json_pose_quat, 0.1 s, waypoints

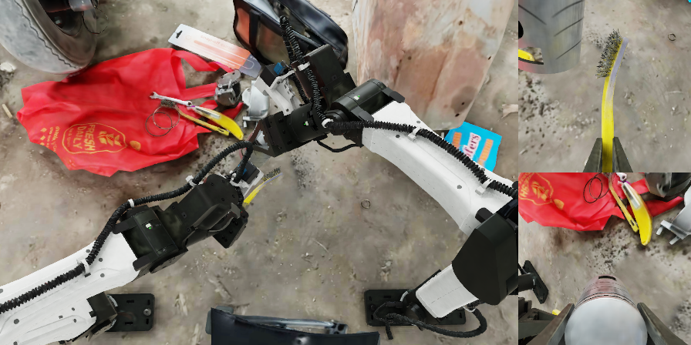R 307 -4 149, 4 63 -78, 50 -68 -53, 57. L 190 38 108, 37 -52 -77, -70 -70 14, 9. Camera 32 38 834, 29 -5 -96, -2 -100 4
{"right": {"position": [0.307, -0.004, 0.149], "rotation": [0.318, -0.912, -0.239, -0.103], "gripper": 0.057}, "left": {"position": [0.190, 0.038, 0.108], "rotation": [0.189, 0.879, -0.335, 0.283], "gripper": 0.009}}

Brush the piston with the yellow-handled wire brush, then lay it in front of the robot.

{"right": {"position": [0.306, -0.006, 0.145], "rotation": [0.313, -0.914, -0.240, -0.096], "gripper": 0.017}, "left": {"position": [0.222, 0.047, 0.126], "rotation": [0.201, 0.870, -0.342, 0.294], "gripper": 0.000}}
